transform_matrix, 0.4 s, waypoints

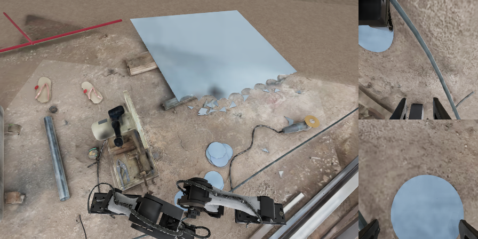R 57 -7 45, 16 57 -80, 99 -10 12, 93. L -51 73 142, 15 4 -99, -98 10 -14, 32. Camera -111 44 1224, 52 1 -85, 5 -100 2
right matrix: 0.011 0.987 0.162 0.057 0.812 -0.103 0.575 -0.007 0.584 0.125 -0.802 0.045; gripper: 0.093
left matrix: -0.091 -0.985 0.149 -0.051 -0.994 0.098 0.044 0.073 -0.058 -0.144 -0.988 0.142; gripper: 0.032

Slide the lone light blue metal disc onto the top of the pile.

right matrix: -0.007 0.983 0.182 0.060 0.784 -0.108 0.611 0.002 0.621 0.147 -0.770 0.052
left matrix: -0.267 -0.963 0.031 -0.075 -0.963 0.268 0.020 0.076 -0.027 -0.025 -0.999 0.158
